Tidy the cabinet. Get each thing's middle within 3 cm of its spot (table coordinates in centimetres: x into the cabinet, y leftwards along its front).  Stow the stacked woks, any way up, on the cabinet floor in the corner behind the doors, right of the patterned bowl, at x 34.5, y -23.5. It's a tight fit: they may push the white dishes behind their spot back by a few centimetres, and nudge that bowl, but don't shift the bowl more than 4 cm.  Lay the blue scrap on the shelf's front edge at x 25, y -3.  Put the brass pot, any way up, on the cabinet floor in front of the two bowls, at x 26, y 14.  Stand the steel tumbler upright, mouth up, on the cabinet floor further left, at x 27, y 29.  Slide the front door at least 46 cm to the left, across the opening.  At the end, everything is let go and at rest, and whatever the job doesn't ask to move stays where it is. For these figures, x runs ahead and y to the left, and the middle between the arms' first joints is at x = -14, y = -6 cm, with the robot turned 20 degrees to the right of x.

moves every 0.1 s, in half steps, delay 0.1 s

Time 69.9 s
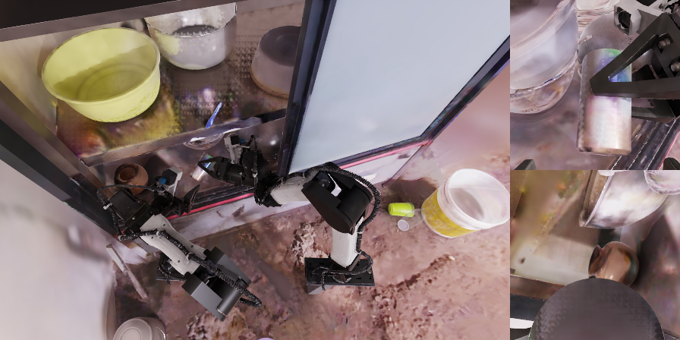C560 R463689365407514534526590535048 L452685350543530585588507453078

R572524486554498459490 L356544516474418528509
R575520485563494456490 L347538527482410527505
R578514485573488453490 L345526530495404518506
R578516485575484449490 L343510532509398516500
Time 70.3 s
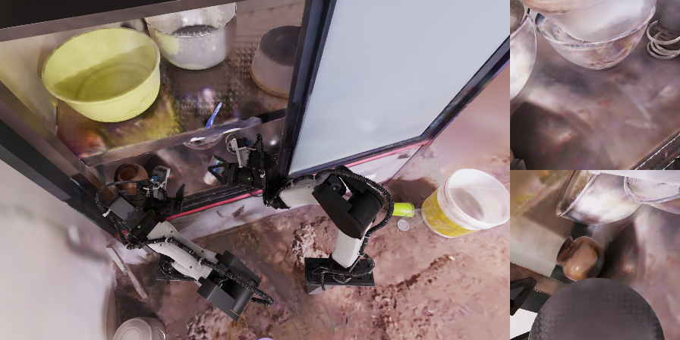C560 R473693365410523538542571556048 L435691353508542590597516484088

R574510483575482449490 L349498524522394510500
R571506480574478451490 L353488517532390507500
R562504479565478457490 L366478506539392502500
R557504480557480461490 L377470497545394501500
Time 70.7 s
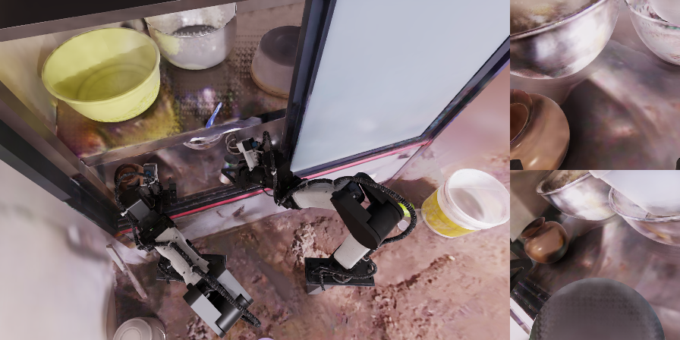C560 R484692367414529543551536578048 L421697358472538588596517523090

R545504480546482468490 L394470486543402500500
R539504478537482474490 L407466481542412499500
R532502478528484480490 L419462477538424501500
R530502477521486483490 L432464476535432502500
